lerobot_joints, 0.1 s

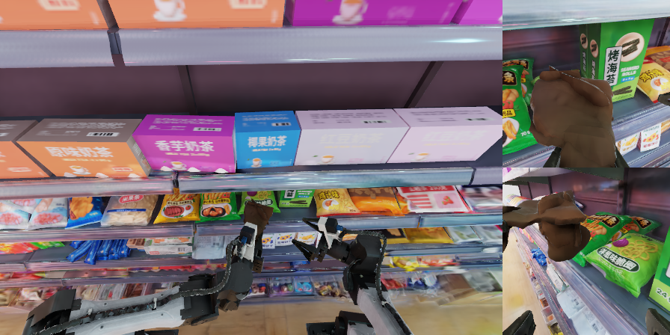R joints -9 52 16 31 -65 -3, 256 -196 114, 55 83 -4, 83 -55 -4, 86. L joints -75 83 53 15 -52 -12, 229 -45 163, 91 -38 -16, -38 -92 0, 36. Camera -42 -26 731, 69 -3 -73, -4 -100 0
{"right_j1.pos": -9.0, "right_j2.pos": 52.5, "right_j3.pos": 15.6, "right_j4.pos": 30.9, "right_j5.pos": -65.3, "right_j6.pos": -3.4, "right_grip.pos": 92, "left_j1.pos": -75.5, "left_j2.pos": 83.1, "left_j3.pos": 52.9, "left_j4.pos": 14.8, "left_j5.pos": -51.7, "left_j6.pos": -12.0, "left_grip.pos": 38}

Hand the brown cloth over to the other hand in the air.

{"right_j1.pos": -2.6, "right_j2.pos": 54.6, "right_j3.pos": 13.9, "right_j4.pos": 41.4, "right_j5.pos": -60.2, "right_j6.pos": 1.7, "right_grip.pos": 91, "left_j1.pos": -74.0, "left_j2.pos": 76.9, "left_j3.pos": 51.7, "left_j4.pos": 1.3, "left_j5.pos": -48.0, "left_j6.pos": -16.7, "left_grip.pos": 33}
